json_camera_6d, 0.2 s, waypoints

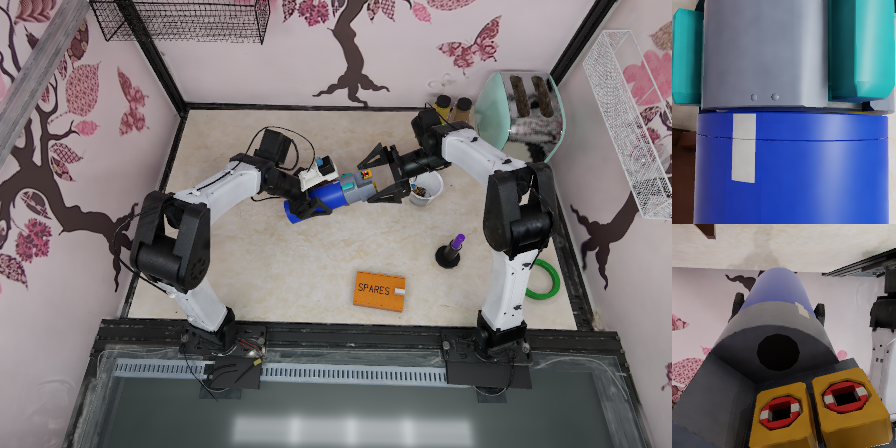R 76 -101 836, -92 34 21, 21 86 -46, 93. L -30 -58 881, 74 26 62, 19 81 -56, 64. Camera 875, -2 -46 -89
{"right": {"position": [0.076, -0.101, 0.836], "rotation": [0.330, 0.374, 0.866, 0.214, 0.864, -0.455], "gripper": 0.093}, "left": {"position": [-0.030, -0.058, 0.881], "rotation": [0.642, -0.532, -0.552, 0.186, 0.807, -0.561], "gripper": 0.064}}

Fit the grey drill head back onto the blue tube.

{"right": {"position": [0.076, -0.100, 0.839], "rotation": [0.353, 0.353, 0.866, 0.215, 0.870, -0.443], "gripper": 0.094}, "left": {"position": [-0.026, -0.059, 0.875], "rotation": [0.622, -0.536, -0.571, 0.175, 0.806, -0.566], "gripper": 0.023}}
